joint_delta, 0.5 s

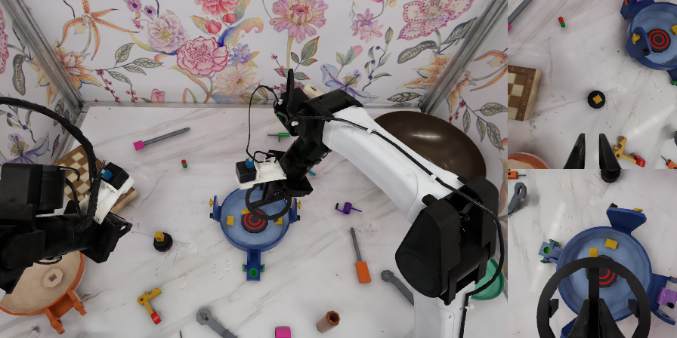R joints 28 121 112 -78 -30 -80, 330 -32 143, -19 45 -87, 94 33 -3, 10. L joints -3 58 52 -53 15 22, 249 246 173, 49 -29 -82, -49 -87 1, 14. Camera 8 8 696, 58 -1 -81, 0 -100 1

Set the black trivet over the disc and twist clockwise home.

R521570498559485419490 L500500500500500500499
